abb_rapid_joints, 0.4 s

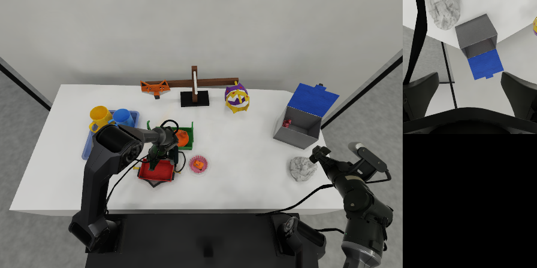R joints -39 40 -32 14 39 1, 204 -395 298, 70 -27 -66, 56 78 28, 98. L joints -34 131 -68 29 56 42, 287 221 25, -7 48 -87, 99 -8 -12, 3. Camera -4 5 859, 46 -1 -89, 2 -100 2
T_ROB_R: MoveAbsJ [-39.1,40.1,-31.8,13.6,39.2,0.9], vmax, fine, tool0;
T_ROB_R: g_MoveTo 98.1;
T_ROB_L: MoveAbsJ [-33.6,130.7,-68.0,28.8,55.5,42.3], vmax, fine, tool0;
T_ROB_L: g_MoveTo 2.9;

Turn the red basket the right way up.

T_ROB_R: MoveAbsJ [-47.5,30.7,-28.8,3.5,31.9,-3.5], vmax, fine, tool0;
T_ROB_R: g_MoveTo 99.0;
T_ROB_L: MoveAbsJ [-33.8,131.2,-68.3,28.9,56.6,42.1], vmax, fine, tool0;
T_ROB_L: g_MoveTo 24.6;
